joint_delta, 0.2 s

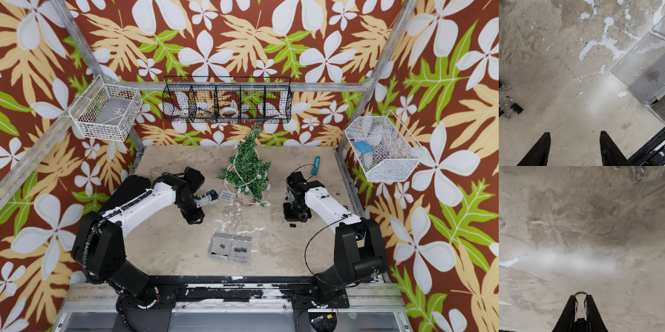R joints 13 88 60 -57 -2 11, 267 -231 77, 6 7 -100, 6 -100 -6, 11. L joints -26 93 69 -60 4 29, 267 158 99, 5 -11 -99, -84 -53 2, 44. Camera -116 -51 891, 64 0 -77, 0 -100 0

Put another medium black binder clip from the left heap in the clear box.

R564414457500530605494 L564560552470505689501
